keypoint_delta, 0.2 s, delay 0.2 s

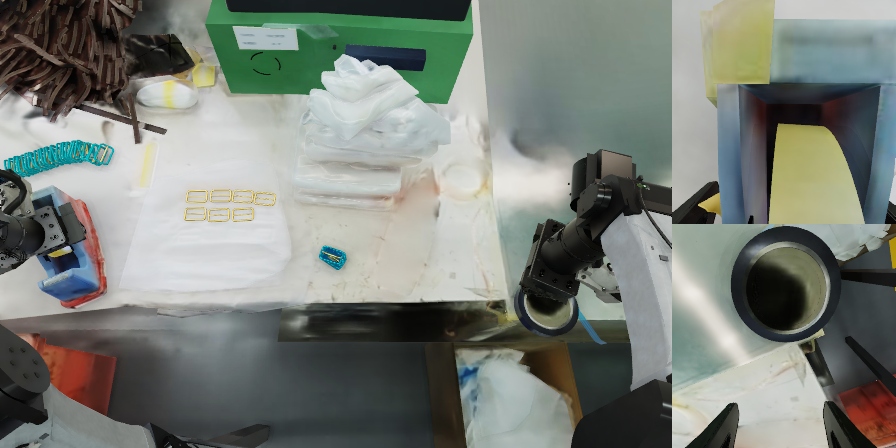R 318 640 185, -1 100 -1, -43 -1 -90, 61. L -500 685 261, -14 95 29, 90 0 44, 92. Camera 743, 0 92 39, 100 0 0

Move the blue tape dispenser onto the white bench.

R500500500498500496502500504 L504504500444501467563501528
